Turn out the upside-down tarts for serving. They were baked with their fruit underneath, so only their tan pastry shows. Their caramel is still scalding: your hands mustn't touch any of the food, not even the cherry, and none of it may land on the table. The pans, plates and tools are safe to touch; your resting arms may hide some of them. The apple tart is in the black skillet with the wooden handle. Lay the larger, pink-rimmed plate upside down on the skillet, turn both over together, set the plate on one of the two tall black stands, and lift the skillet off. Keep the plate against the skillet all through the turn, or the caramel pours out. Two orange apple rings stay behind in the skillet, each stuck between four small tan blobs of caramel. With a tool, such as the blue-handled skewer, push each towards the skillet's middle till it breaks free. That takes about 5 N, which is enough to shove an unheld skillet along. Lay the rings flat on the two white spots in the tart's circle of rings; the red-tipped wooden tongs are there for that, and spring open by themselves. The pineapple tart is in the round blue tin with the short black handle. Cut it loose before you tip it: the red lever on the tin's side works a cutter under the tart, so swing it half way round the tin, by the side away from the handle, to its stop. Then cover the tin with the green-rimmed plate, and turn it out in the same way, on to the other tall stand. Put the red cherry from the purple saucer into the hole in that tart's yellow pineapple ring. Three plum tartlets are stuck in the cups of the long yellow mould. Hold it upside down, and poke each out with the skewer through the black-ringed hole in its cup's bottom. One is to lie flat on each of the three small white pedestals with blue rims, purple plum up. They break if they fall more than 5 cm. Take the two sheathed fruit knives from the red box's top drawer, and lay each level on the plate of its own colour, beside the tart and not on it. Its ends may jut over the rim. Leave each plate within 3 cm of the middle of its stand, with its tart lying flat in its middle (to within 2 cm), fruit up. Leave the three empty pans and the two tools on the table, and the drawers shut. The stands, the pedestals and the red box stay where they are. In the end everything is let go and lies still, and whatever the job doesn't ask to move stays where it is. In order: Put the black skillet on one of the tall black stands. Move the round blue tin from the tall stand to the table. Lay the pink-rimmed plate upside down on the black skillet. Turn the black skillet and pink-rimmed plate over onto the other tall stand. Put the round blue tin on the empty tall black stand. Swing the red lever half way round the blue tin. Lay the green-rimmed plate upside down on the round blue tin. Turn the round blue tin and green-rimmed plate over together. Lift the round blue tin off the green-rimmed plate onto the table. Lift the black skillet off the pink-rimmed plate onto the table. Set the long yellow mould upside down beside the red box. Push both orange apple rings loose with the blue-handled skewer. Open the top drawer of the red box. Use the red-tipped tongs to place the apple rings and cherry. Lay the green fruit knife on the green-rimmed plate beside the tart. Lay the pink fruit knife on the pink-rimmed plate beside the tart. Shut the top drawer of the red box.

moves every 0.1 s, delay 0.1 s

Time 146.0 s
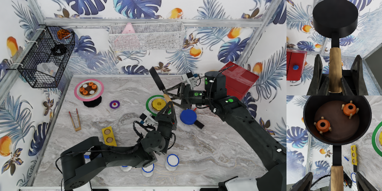C551 R527641360409530530535593513073 L532641353530475592464408487020

R497507503
R498507503
R499508502
R499508502
R499508502
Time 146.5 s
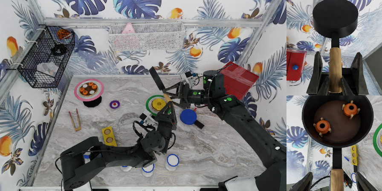C551 R527641360409530529535593513073 L532640353530475592464408487020

R499508502
R499508501
R499507501
R499504500
R500502499
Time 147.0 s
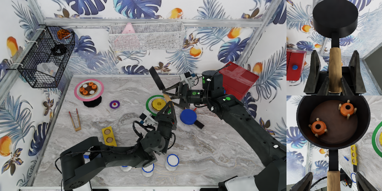C551 R527642361409531529536593512073 L532640353530475592464408487020

R500502499
R500502499
R500502499
R500502499
R500502499
R500502500
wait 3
